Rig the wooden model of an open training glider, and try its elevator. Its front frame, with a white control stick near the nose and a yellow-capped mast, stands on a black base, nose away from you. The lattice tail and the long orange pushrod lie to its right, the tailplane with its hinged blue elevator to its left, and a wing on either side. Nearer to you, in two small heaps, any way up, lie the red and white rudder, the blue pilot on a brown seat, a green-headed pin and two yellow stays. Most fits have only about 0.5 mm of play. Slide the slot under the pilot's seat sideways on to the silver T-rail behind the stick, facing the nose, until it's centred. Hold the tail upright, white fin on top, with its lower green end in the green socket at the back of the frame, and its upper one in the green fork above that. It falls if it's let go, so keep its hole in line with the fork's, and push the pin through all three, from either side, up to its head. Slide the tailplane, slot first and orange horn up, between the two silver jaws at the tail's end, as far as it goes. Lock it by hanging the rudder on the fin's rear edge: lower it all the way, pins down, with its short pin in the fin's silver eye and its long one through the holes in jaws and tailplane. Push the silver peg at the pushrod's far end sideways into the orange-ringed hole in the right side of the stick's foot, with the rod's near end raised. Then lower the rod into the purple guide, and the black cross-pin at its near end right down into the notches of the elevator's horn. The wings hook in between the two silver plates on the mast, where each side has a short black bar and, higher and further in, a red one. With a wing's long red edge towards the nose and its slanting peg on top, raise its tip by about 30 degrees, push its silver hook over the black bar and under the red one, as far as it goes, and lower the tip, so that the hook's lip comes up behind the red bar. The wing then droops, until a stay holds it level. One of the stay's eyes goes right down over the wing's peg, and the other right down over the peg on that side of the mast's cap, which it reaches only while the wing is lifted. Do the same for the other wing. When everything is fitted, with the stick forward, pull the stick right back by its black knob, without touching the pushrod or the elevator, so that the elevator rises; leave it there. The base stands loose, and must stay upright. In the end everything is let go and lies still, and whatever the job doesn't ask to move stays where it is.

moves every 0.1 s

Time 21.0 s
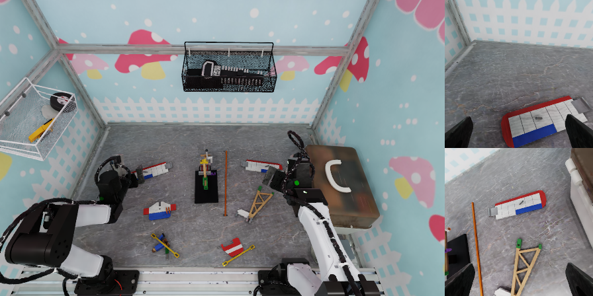C552 R554683358494574567591531474099 L404698379489534593599494514100

L511503500496505503460
L521506500493510507460
L539509497488519514460
L555506495485527519460
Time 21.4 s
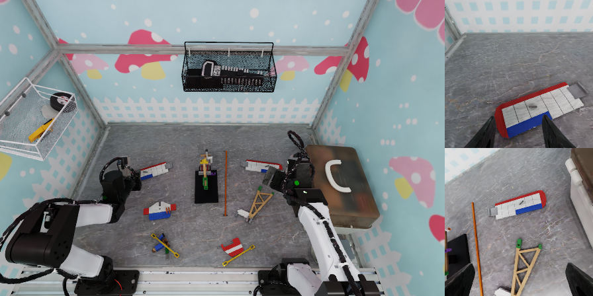C552 R554683358494574567591531474099 L410703377495543590600502505041

L565503488483534522468
L566504480482538524488
L562507468481540525500
L559510459481542526500
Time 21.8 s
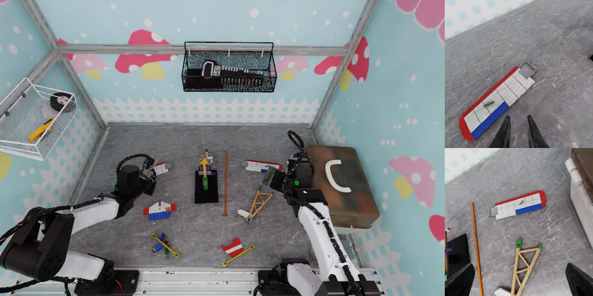C552 R554683358494574567591531474099 L428703374514557581594519471019

L554510449481544525500
L550507444483545524500
L544504437484546523500
L539502433485547522500
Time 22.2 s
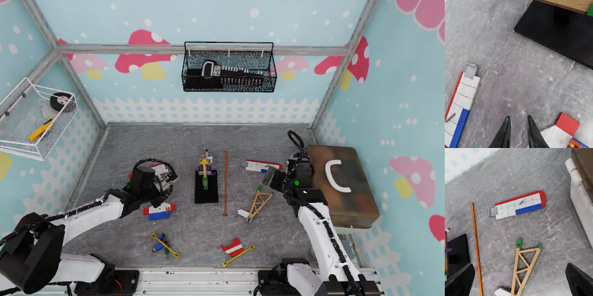C552 R554683358494574567591531474099 L446706356531577556561530426019

L531500428485548520500
L525499425485548519500
L518497421486548518500
L513495419486549516500
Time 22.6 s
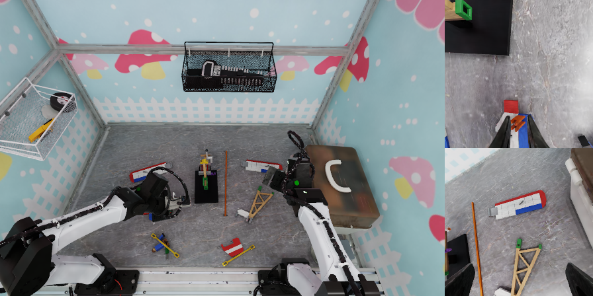C552 R554683358494574567591531474099 L455707336535589529513526404019

L504492419486549514500
L498489420485548513500
L493487428486543511500
L490486436487538509500
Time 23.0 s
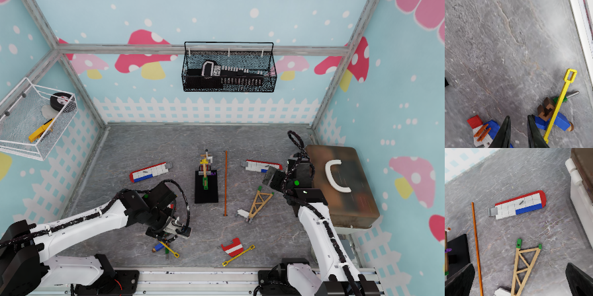C552 R554683358494574567591531474099 L457705315528596502466512407019

L489486451489529506500
L490487461491522504500
L493488474493514502500
L496490483495508500500
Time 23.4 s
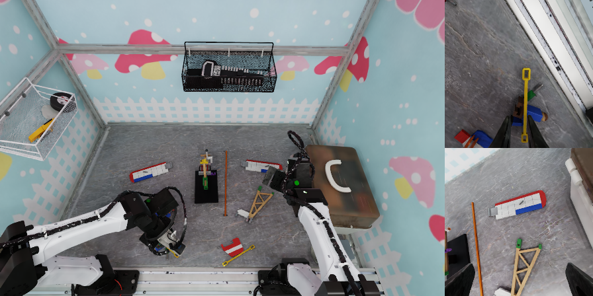C552 R554683358494574567591531474099 L454704306522597491448504415019

L498490489496505499500
L500490491497503498500
L501490492497503498500
L502490493498502498500
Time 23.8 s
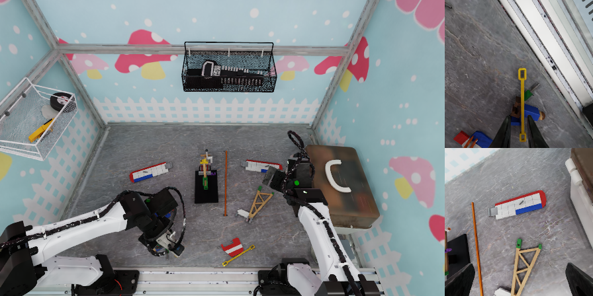C552 R554683358494574567591531474099 L454703305522597489446503416019

L501492494498502498500
L500496495
L499499497
hold
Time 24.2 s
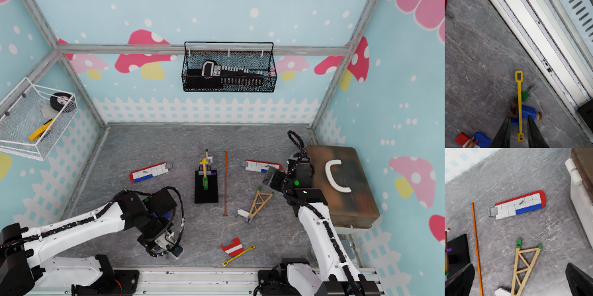C552 R554683358494574567591531474099 L454701304523596487445502417019

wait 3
L501509502
L501518503
L499527503499499501500
L497533502498498502500
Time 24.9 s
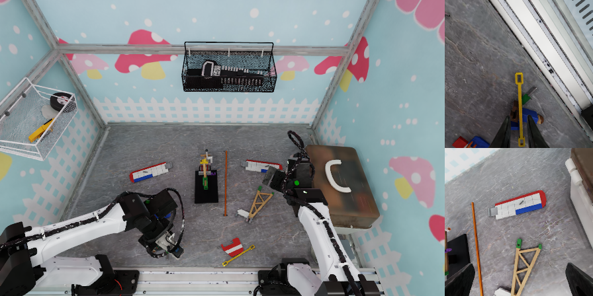C552 R554683358494574567591531474099 L454705304523596487444502417019

L498527502
L500522501
L502520501
L500520500
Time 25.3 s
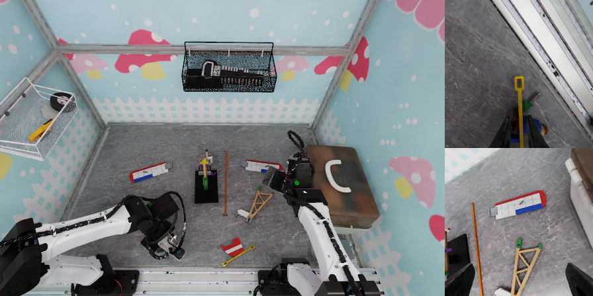C552 R554683358494574567591531474099 L455710304523596487444502417019

L499520499
L499518499
L499516499
L498516498
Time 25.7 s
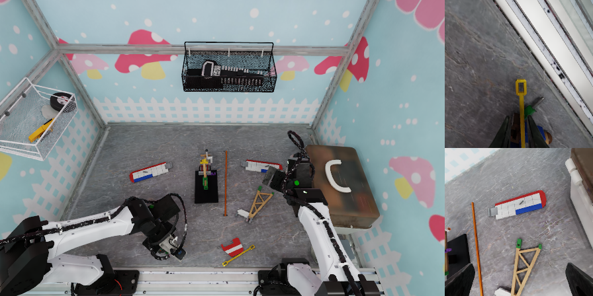C552 R554683358494574567591531474099 L455713304524596487444503417019

L497517497498499502500
L496517496498499503500
L496514496498499503500
L497511496498499502500
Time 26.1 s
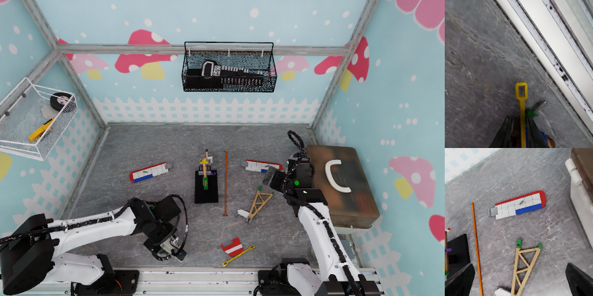C552 R554683358494574567591531474099 L455715304523596487444502417019

L496509496
L496509496498498502500
L495509496498498502500
L495509496498498503500
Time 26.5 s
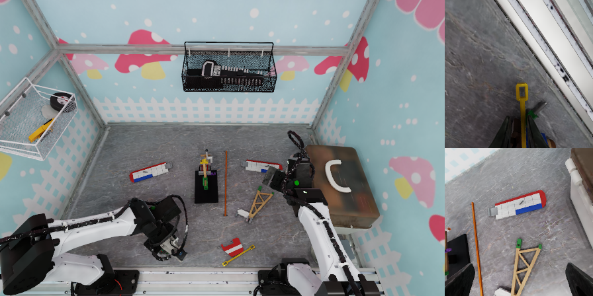C552 R554683358494574567591531474099 L455716304523596487444502417019

L496508496498498502500
L498505498
L499502499
hold
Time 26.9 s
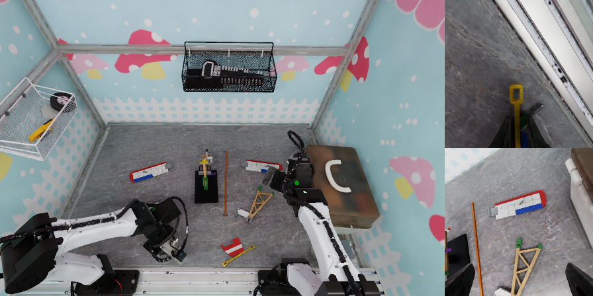C552 R554683358494574567591531474099 L454717303522597486445500416019

hold
hold
hold
L500500500500501500481
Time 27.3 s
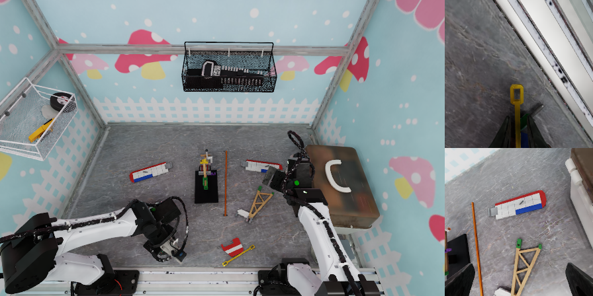C552 R554683358494574567591531474099 L454717303522596486446500416019

L500500500500501500481
L500500500500501500495
hold
hold
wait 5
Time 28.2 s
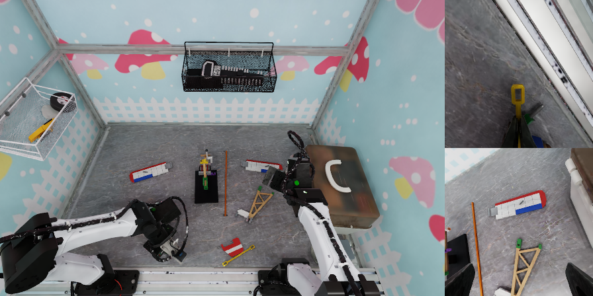C552 R554683358494574567591531474099 L454717303522596486445500416004

L500490501
L501480501
L507484514501510499497
L513491525501521497497
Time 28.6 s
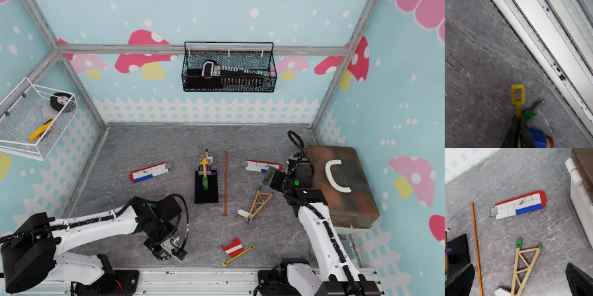C552 R554683358494574567591531474099 L455714304522596485443500418004

L512510526501523498497
L508523522501521498497
L504522512502515497497
L505516509503509496497
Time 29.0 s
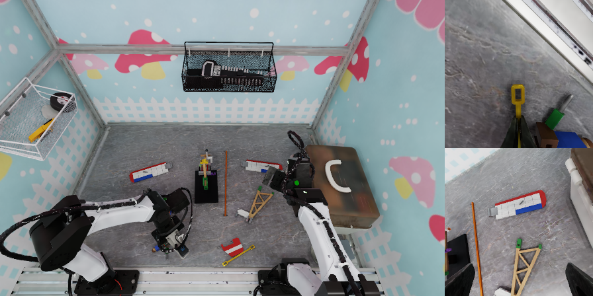C552 R554683358494574567591531474099 L458721311518596479427499432004

L504508506503504496497
L501505504501502497497
L500505503
L500505503
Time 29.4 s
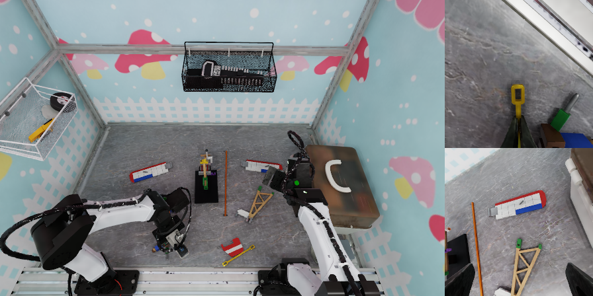C552 R554683358494574567591531474099 L459721311519596479425500434004

L500505502
L500505502
L500505502
L499505502
L500503501
L500501500
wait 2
L500501502500499500514
L500501502500499500514
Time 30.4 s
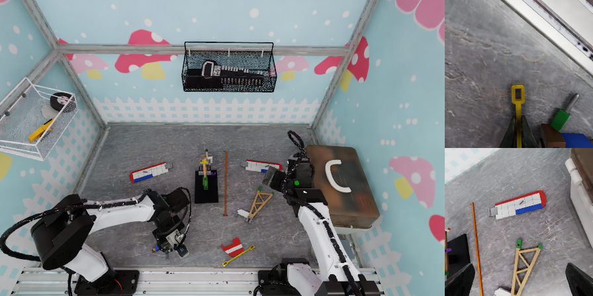C552 R554683358494574567591531474099 L459721311520596479425501434011

L500501502500499500510
hold
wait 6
L499490502
L498479504
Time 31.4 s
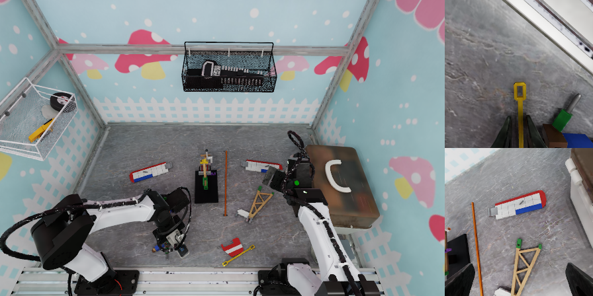C552 R554683358494574567591531474099 L459721311520596479425501434016

L501467517500489495500
L503458529500479491500
L504460540500469485500
L507464545499463482500
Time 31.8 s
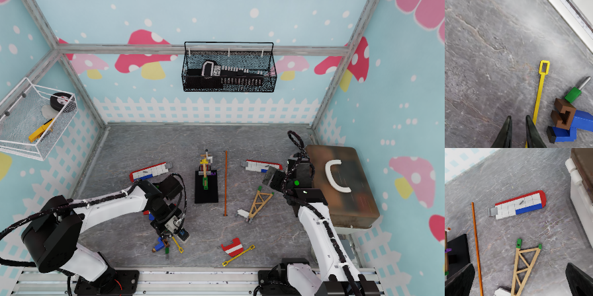C552 R554683358494574567591531474099 L459714319529594484437506423016

L506471549497461479500
L506472554498460476500
L503474560499460473500
L499476561500460472500
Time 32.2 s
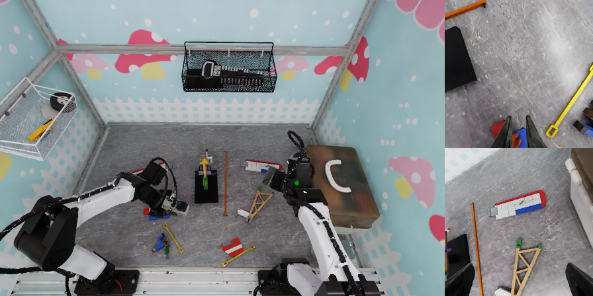C552 R554683358494574567591531474099 L456709337552585500482511402016

L490480561500461470500
L485483562501462469500
L477486560503464468500
L472489557504466468500
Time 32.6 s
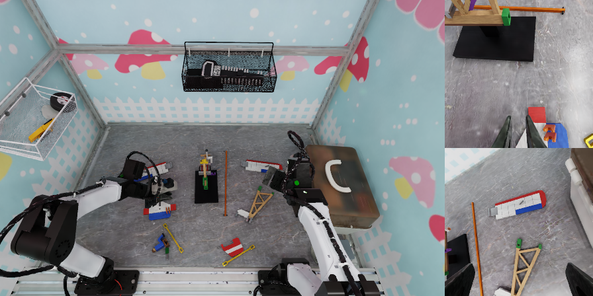C552 R554683358494574567591531474099 L448710353567570524527507404016

L472488546505472471500
L474484539507478475500
L482480529509485480500
L488479523509490485500
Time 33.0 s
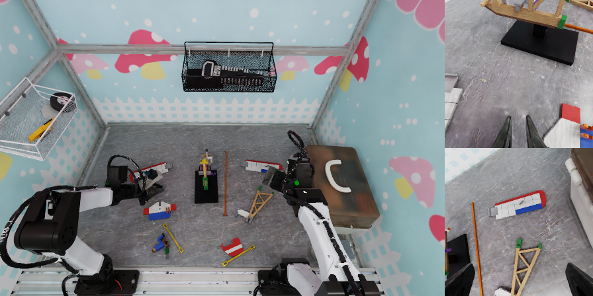C552 R554683358494574567591531474099 L438711362572555543552499414016

L495482515507495490500
L499484511506498494500
L500487507505499496500
L500490505504500498500
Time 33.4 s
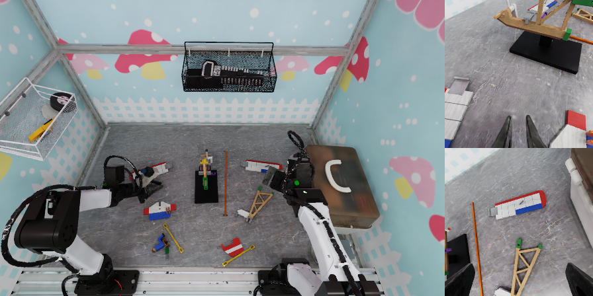C552 R554683358494574567591531474099 L438709364574549546554498416016

L500492504504500498500
L499493504503499499500
L499493504503499499500
L499495503
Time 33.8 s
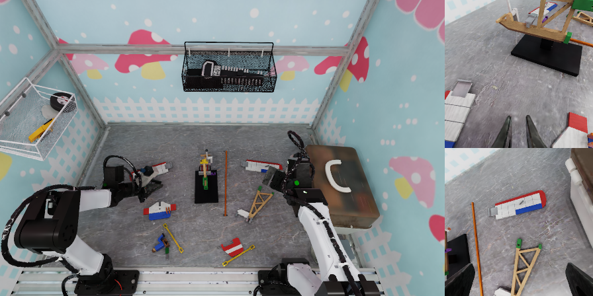C552 R554683358494574567591531474099 L438708365574548547554499416016

L500496501
L500497500
L500498500
L500497500
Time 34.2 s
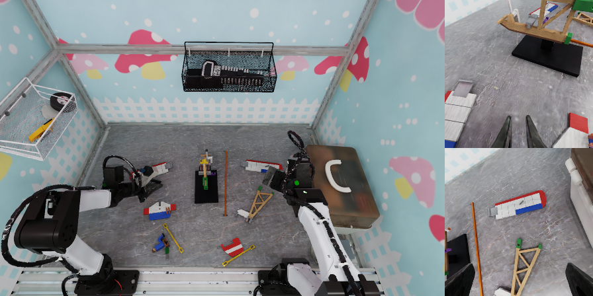C552 R554683358494574567591531474099 L438708365574547548555499416016

L500497501
L500497501
hold
hold
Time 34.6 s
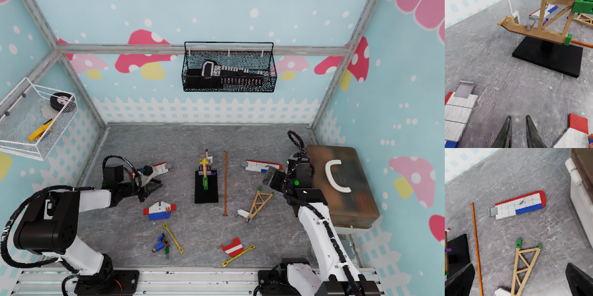C552 R554683358494574567591531474099 L438707365574547548555500416016

hold
hold
R490494505498494497460
R480489509497489495460
R461479516495478490460
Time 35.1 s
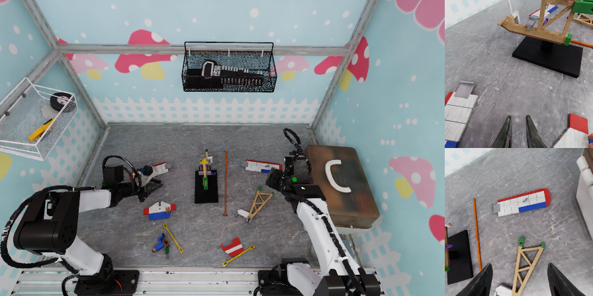C552 R552683358493576564593529477060 L438707365574547548555500416016

R448471520494470487466
R436471518493464483476
R432476513492462481492
R430485503491460479500
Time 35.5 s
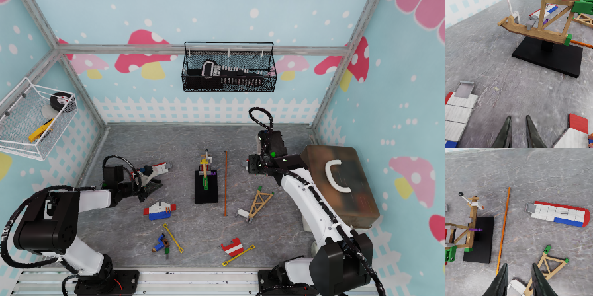C552 R528671368479581554598515516027 L438707365574547548555500416016

R431490497491460478500
R431494488492460478500
R431497483493459478500
R433502474494459478500
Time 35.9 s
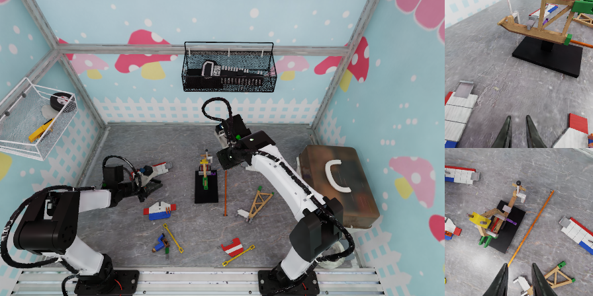C552 R502666367473588540583500556027 L438707365574547548555500416016

R435504470495459478500
R439510462495459478500
R442513459496459479500
R448520453496460479500
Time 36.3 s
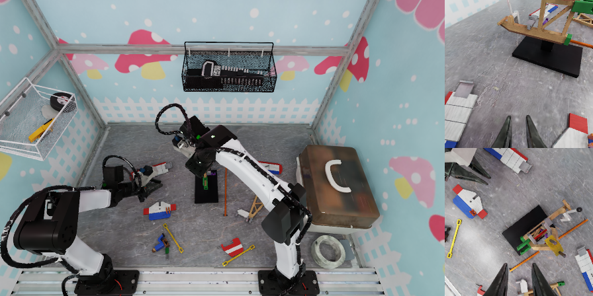C552 R480667359474592528554490584027 L438707365574547548555500416016

R451525450496461479500
R456533447497462480500
R460538446497462480500
R466545445497464480500
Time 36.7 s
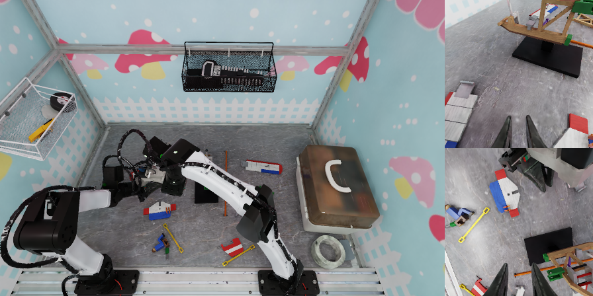C552 R459676341481597515509487599027 L438707365574547548555500416016

R468547448498465482500
R474553448498468482500
R478556450498469483500
R482558451498470484500
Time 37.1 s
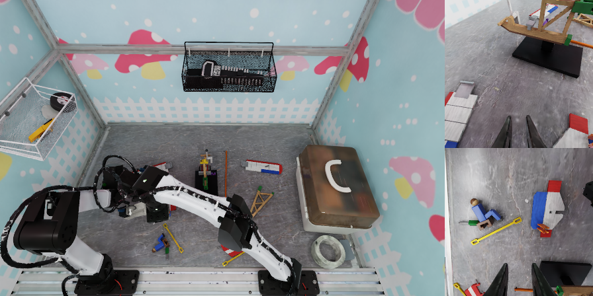C552 R448692324493600507473491596027 L438707365574547548555500416016

R484558452498471485500
R489553458499475488500
R494548463499478489500
R499537474499484491500
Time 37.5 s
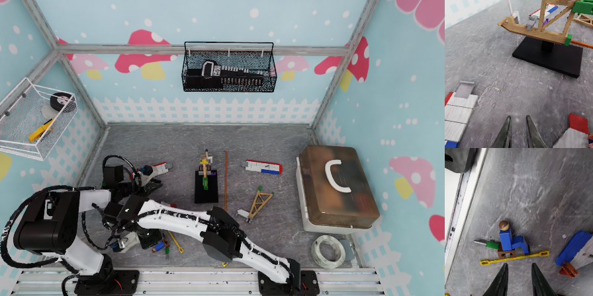C552 R443707310501600506448496585027 L438707365574547548555500416016

R501528482499488492500
R504520491500493493500
R507515495500496494500
R507510497500497495500
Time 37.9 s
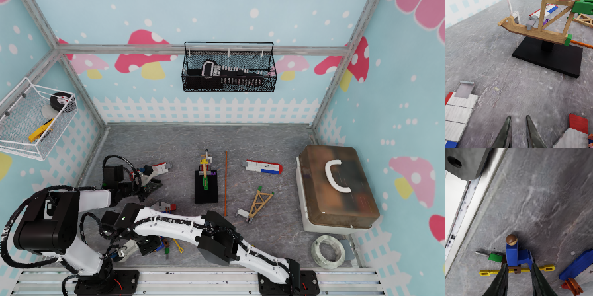C552 R442711308503600506443497582027 L438707365574547548555500416016

R507508497500498495500
R508507497500498495500
R508507497499499495500
R508507496499499495500
